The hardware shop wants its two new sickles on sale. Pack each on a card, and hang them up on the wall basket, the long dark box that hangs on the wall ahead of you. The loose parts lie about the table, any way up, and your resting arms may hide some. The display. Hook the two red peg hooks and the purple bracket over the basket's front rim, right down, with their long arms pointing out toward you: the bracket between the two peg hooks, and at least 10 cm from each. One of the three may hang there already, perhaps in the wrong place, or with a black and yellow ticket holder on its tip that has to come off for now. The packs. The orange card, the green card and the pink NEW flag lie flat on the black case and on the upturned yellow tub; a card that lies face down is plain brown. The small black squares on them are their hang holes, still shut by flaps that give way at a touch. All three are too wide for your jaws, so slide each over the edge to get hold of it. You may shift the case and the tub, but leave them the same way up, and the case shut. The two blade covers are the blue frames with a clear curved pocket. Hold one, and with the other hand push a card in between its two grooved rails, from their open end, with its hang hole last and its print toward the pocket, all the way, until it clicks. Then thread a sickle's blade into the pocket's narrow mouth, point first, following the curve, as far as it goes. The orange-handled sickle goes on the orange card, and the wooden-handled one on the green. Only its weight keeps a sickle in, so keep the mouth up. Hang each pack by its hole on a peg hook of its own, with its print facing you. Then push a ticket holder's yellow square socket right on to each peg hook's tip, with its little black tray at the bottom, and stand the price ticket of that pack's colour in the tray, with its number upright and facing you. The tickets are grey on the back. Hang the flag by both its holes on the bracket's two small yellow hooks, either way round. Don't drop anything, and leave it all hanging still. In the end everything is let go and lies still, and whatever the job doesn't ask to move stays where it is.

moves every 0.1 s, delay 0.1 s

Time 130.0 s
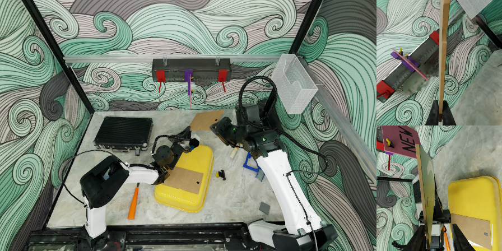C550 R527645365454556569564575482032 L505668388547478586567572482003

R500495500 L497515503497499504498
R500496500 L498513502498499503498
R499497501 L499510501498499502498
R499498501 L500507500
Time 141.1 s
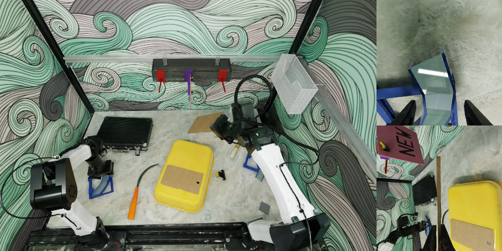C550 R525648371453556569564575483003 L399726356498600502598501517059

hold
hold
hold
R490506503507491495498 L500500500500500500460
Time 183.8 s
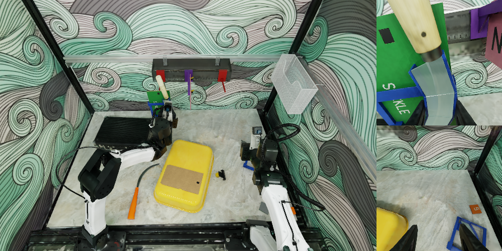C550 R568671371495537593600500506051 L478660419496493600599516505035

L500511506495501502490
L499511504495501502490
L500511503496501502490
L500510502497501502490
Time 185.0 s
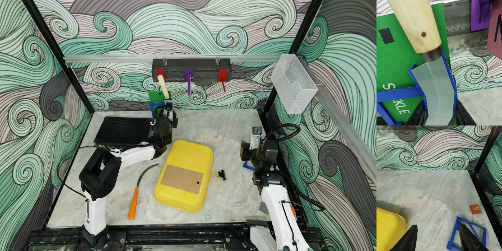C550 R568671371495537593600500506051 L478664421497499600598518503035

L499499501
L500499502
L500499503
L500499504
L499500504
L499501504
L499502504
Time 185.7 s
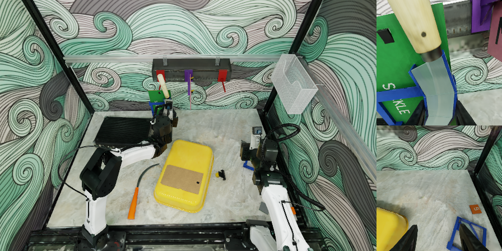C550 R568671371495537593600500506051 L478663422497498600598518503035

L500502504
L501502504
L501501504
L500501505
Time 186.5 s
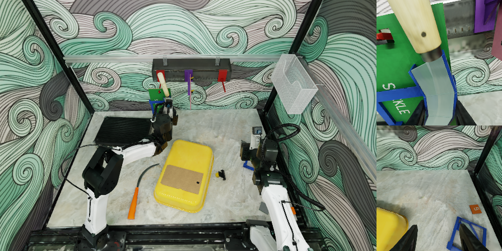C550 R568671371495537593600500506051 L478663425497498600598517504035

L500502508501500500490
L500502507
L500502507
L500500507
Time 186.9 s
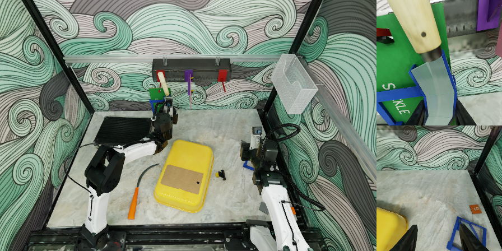C550 R568671371495537593600500506051 L478665428496498600598518504035

L500498508502500500490
L500498509
L500500509502500500490
L500500509503500500490
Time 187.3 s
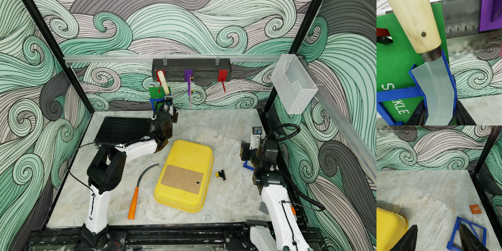C550 R568671371495537593600500506051 L478665430496497600598517504035

L500500509
L501499509503501500490
L501498509503501501490
L500498508503500501490
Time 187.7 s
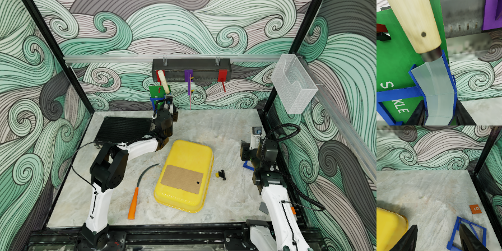C550 R568671371495537593600500506051 L478665433496496600599516504035

L500498509503500501490
L500498509503500501490
L500498506503500501490
L500498503503500501490
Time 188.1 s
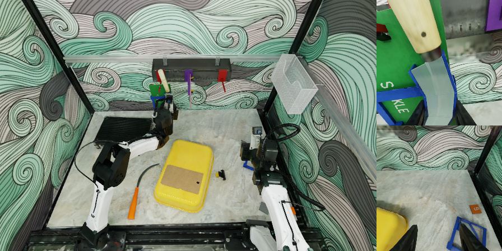C550 R568671371495537593600500506051 L478666436496495600599516504035

L500498500
L500498500
L500498500
L500498500
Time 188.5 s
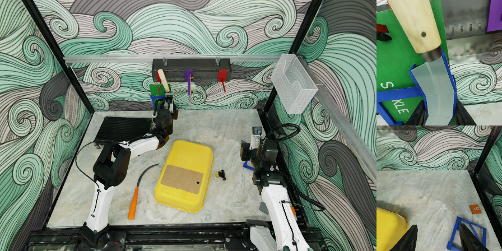C550 R568671371495537593600500506051 L478665436496494600599516505035

hold
hold
hold
hold
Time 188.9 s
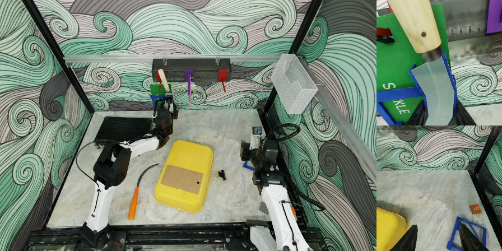C550 R568671371495537593600500506051 L478665436496492600599516505035

hold
hold
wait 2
R504522501491506503500 L500503503501500501490
R508544501483512505500 L499505506503500501490
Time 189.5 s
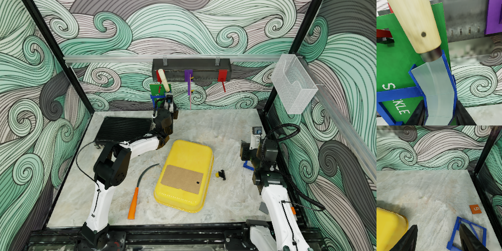C550 R568671371495538593600500505051 L478665436496492600598517505035

R512563500475517506495 L499504506503500500490
R513571497471520507495 L499501504
R515570494471522506494 L499501502501500500514
R516566494472522506500 L499501501500500500514
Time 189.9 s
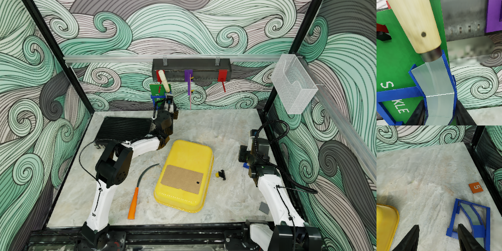C550 R572693371507563578599505487045 L478666437497489599598517505035

R517561496473523506495 L499501501500500500513
R518557498475523505500 L500504501
R513535498483517503500 L502507483
R508515497491511501500 L504509465497500501500
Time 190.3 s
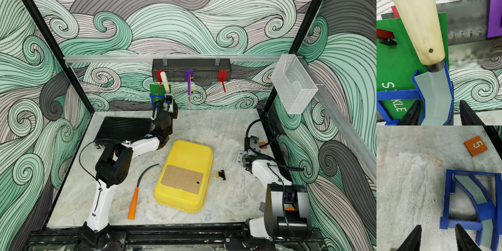C550 R575712370515581557595504469041 L477664437497487599599515505047

R505498498498506500500 L492511449495500501500
R504494501500504499500 L481498440495500498500
R503494500 L459482440495499494500
R503495500 L442475445494497491500
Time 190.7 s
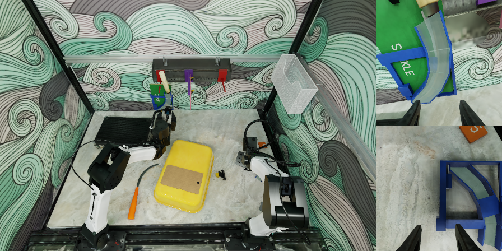C550 R576715370518583552593503463041 L473673422499497600598521502047

R502495500 L435482447491497490500
R501497500 L430496451487497492500
L433510451484499493500
L438518449481501494500
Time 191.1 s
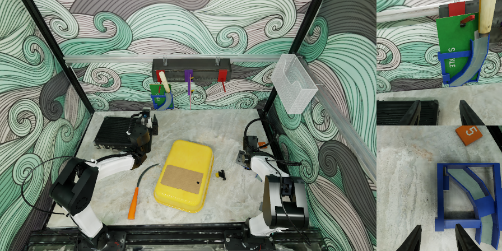C550 R577713370519583552592503462041 L452664408494501600599513506047

L441521447480502494500
L442522446479503494500
L442525445478503495500
L444529445477503495500
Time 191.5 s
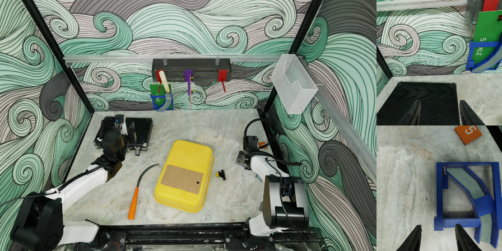C550 R577714369519584551592502461041 L430662393492513599599507507047

L446534444475504495500
L449537443474505494500
L472538457478506495500
L497536472483508496500
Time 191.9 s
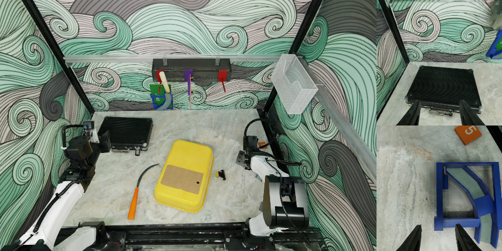C550 R577714369519584551592502461041 L405662379488526596599504511047

L516531486487510497500
L513524490491507498500
L508519492493504499500
L506516493494502499500
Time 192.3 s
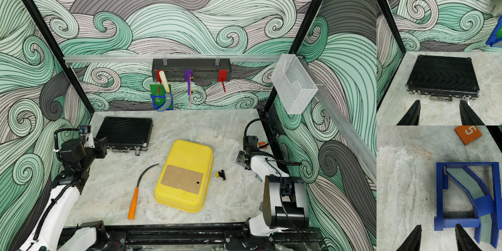C550 R577714369519584551592502461041 L406667375495535594600502504047

L503513494495501500500
L502509495
L502503497
hold
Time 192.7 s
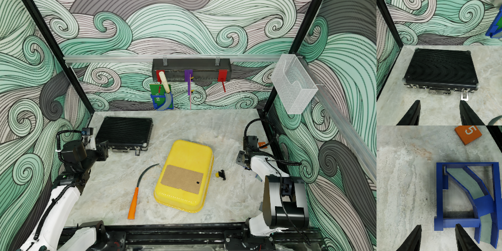C550 R577714369519584551592502461041 L407671374496540592600501503047

L500497500
L499497501
L498498501
L498498501
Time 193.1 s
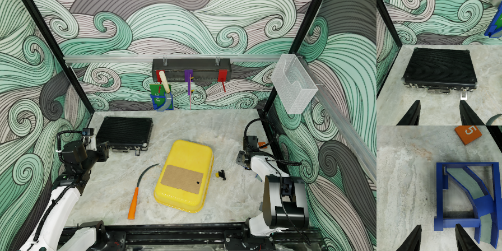C550 R577714369519584551592502461041 L408671373497540592600501503047

L498498501
L498498501
L499498501
L499498501
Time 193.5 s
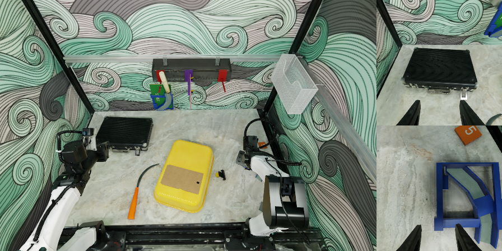C550 R577713370519584551592502461041 L408671373497540592600501503047

L499498501
hold
hold
hold
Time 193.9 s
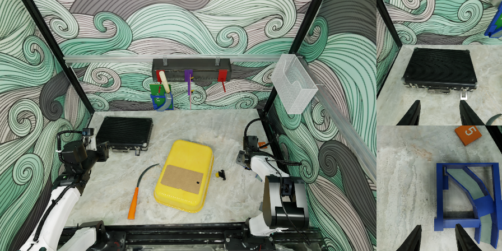C550 R577713370519583552592502461041 L408671373497540592600501503047

hold
hold
hold
hold
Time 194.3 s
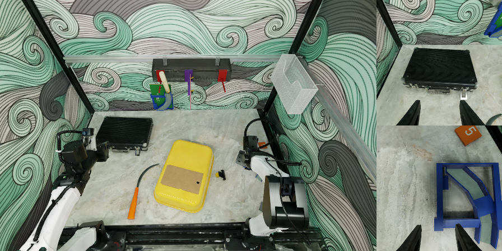C550 R577713370519583552592502461041 L408671373497540592600501503047

hold
hold
hold
hold
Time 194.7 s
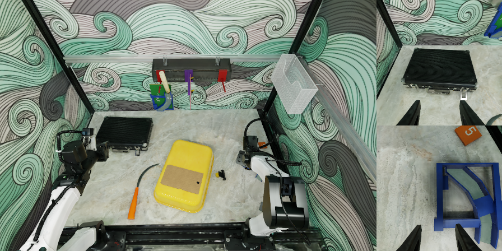C550 R577713370519583552592502461041 L408671373497539592600501503047

hold
R502508504
R505515507
R505517507
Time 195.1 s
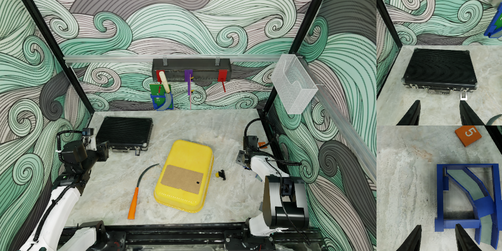C550 R577713371520582553592503461041 L408671373497539592600501503047

R505522506497500500500
R504522504496499500500
R504521504496499500500
R504518504
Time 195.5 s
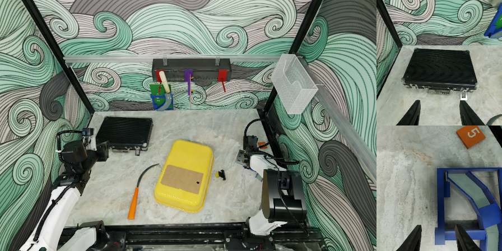C550 R578717373520583552592502461041 L408671373497539592600501503047

R504516504
R503515504
R503516503
R503516503
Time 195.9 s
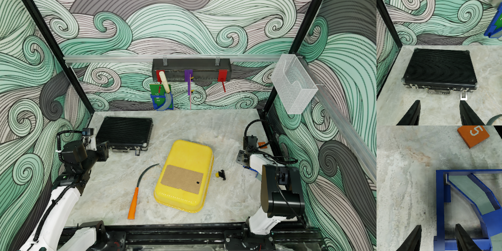C550 R579720375520583552592502461041 L408671373497539592600501503047

R502514501
R502511500
R501510499
R501510498
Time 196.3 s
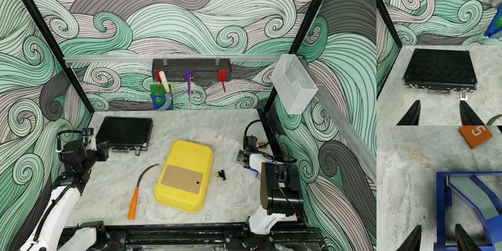C550 R579721375520583553592502461041 L408670373497539592600501503047

R501510498
R501510497
R501509497
R500505498
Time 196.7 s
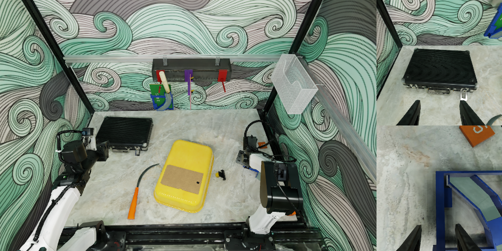C550 R580723375520584551592502461041 L408670373497539592600501503047

R500503499
hold
hold
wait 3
R500500499500500500460 L519500498502505510500
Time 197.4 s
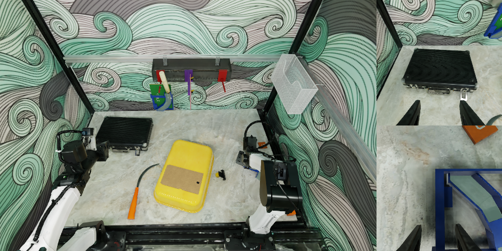C550 R580723375519584551592502462041 L408670373497539592600501503047

R500500499500500500460 L538499497504511520500
R500500499500500500483 L553499495506515528500
R500500499500500500487 L550501493507514532500
R500500499500500500487 L544506492507512534500
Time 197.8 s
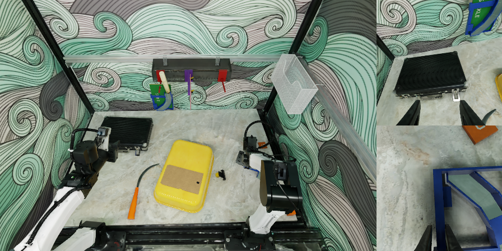C550 R580723375519584551592502462014 L426669372507534594596522485047

R500500499500500500487 L541507494507510536500
R500485499 L541507495507510537496
R500469499 L542509496507510538500
R483456501500492503490 L541507496507511537500
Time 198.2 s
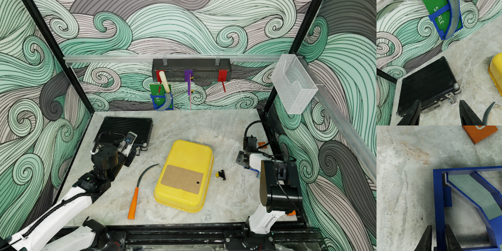C550 R579723374519585549592501462014 L444671369513530595579555472044

R466446506502484506490 L542503497508511537500
R446447506503473510490 L543498497509512536500
R431454502501466512490 L546492498511513535500
R423459493500462514490 L547491498511513535495
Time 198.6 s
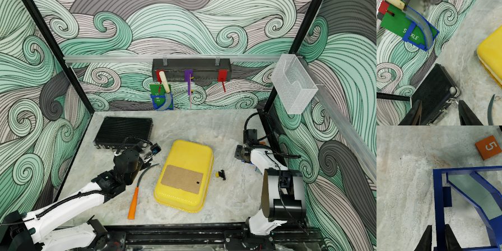C550 R568708378503584554598509481014 L460674367519530594548580465044

R421457488501460514490 L547492498510513535495
R422452481503460515490 L548494497510514535500
R424447477504459516490 L548495497510514535500
R425445474505459517490 L549497496509515536500
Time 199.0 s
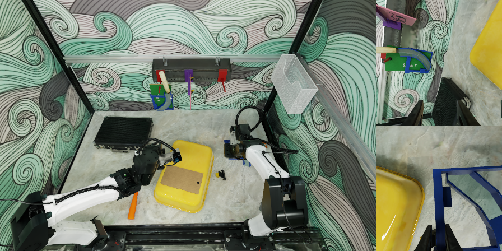C550 R547698375471583548596523518014 L477674366525528593512594468040

R427445472505459517490 L550499496509515536500
R427448476506459517490 L550500495508516537500
R428450480506458517490 L549503494508516538500
R428453484506458518490 L531506495505511529500
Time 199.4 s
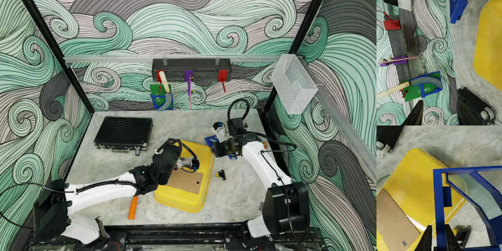C550 R526684371443574535577534554014 L494671366532529590477595478040

R429459485505458519490 L512509496502506520500
R450473484502469514490 L497511498500502512500
R471481485501481510490 L495509499499500508500
R487487487500490507490 L496508499499500506500
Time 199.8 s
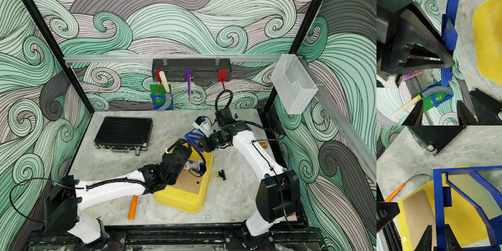C550 R510677371427566518553539575014 L497672365533530589464591482040

R492488491500494505490 L496508499499499505500
R493489493500495505490 L497506499499499503500
R494489495500496504490 L498505499
R494490496501497504490 L500504499
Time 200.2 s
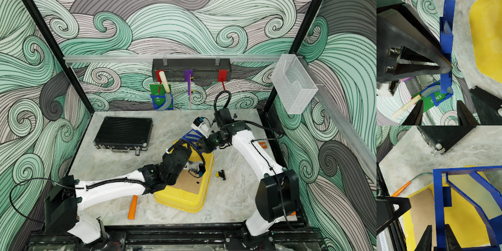C550 R509676369424564514549541577014 L496673365532532589460590482040

R496493497501498502490 L500503499
R498497498 L501502499
R500498499 L501502499
R500498500 L501502499
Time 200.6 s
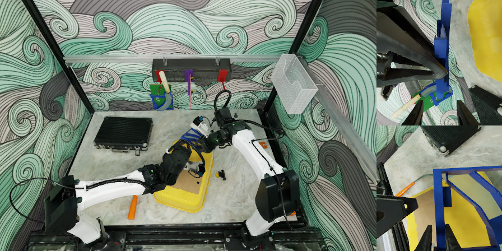C550 R508675368423562512546542578014 L496673365531532589460590482040

R500498500 L501502499
L501502499
hold
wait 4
L501503508500498501500
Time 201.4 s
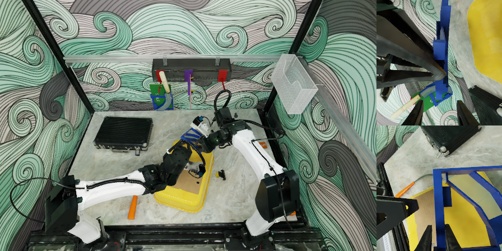C550 R508674368423562512546542578014 L496674365531533589460590481040

L501505515501497501500
L501504517501496501500
L502497518502496499500
L501489519504496497500
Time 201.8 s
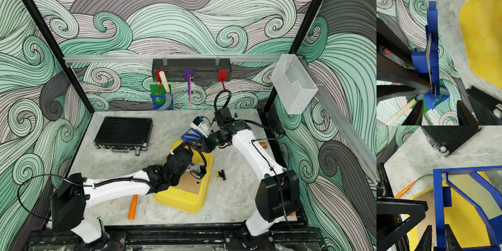C550 R508674368423562513546542578014 L497679366528536589456587479040

L501487518504497497500
L501489515503498497500
L501490515503498498500
L501491516503499498500
